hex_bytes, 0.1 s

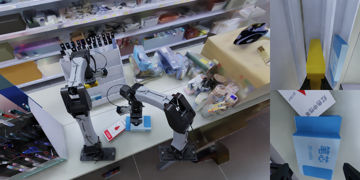R -7 804 342, 0 98 -17, 3 17 98, 92. L -295 727 551, -4 100 6, 35 8 -93, 16. Camera 886, -2 83 56, 100 2 0

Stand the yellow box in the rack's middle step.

8008008008008008000017F7801807800800800A85
